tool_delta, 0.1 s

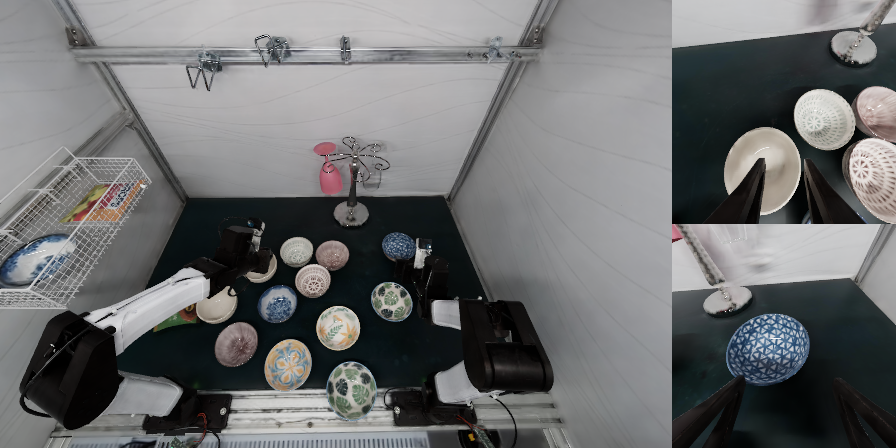R 249 727 458, -2 45 89, 100 6 -1, 93. L -223 670 444, 18 70 69, 98 -4 -21, 41. Camera 798, 0 76 64, 100 0 0

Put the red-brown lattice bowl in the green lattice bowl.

L483569507482469504499
